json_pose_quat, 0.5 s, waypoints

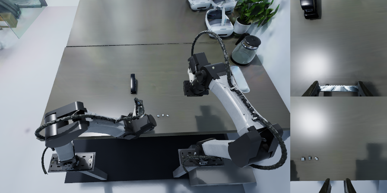R 256 -259 191, 30 1 -95, 0 -100 -1, 22. L 222 -18 36, 74 -15 -65, -17 -98 2, 53. Camera -150 -26 833, 52 -2 -85, -4 -100 1
{"right": {"position": [0.256, -0.259, 0.191], "rotation": [0.004, -0.989, 0.003, -0.150], "gripper": 0.022}, "left": {"position": [0.222, -0.018, 0.036], "rotation": [0.047, 0.906, -0.074, 0.415], "gripper": 0.053}}

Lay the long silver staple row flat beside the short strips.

{"right": {"rotation": [0.004, -0.988, 0.003, -0.151], "gripper": 0.023}, "left": {"position": [0.215, -0.035, 0.035], "rotation": [0.023, 0.978, -0.052, 0.201], "gripper": 0.048}}
